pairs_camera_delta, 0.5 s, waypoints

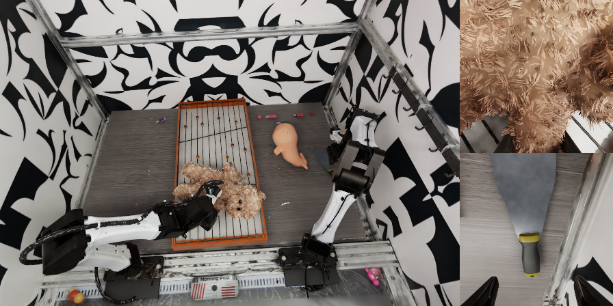R 449 32 1044, 6 58 81, 98 -18 6, 71. L -60 204 929, 43 -3 90, 80 49 -36, 34. Camera 980, -1 -56 -83

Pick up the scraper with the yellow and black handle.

R: position x=-5 y=+6 z=+10 rotation rx=+0.8 ry=-2.2 rz=+0.8 grip=+1 | L: position x=+0 y=+0 z=+0 grip=-7
